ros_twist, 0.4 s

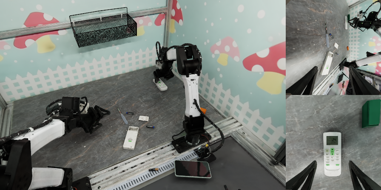R 474 -399 55, 36 -1 -93, -8 -100 -2, 77. L 210 72 133, 28 -79 -54, -7 -58 81, 73. Camera -416 156 759, 71 -33 -63, -43 -90 -1

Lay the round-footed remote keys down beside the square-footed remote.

right_twist: {linear: {x: -0.002, y: -0.002, z: -0.059}, angular: {x: 0.00, y: 0.01, z: 0.00}}
right_gripper: {position: 0.078}
left_twist: {linear: {x: 0.000, y: 0.000, z: 0.000}, angular: {x: 0.00, y: 0.00, z: 0.00}}
left_gripper: {position: 0.074}
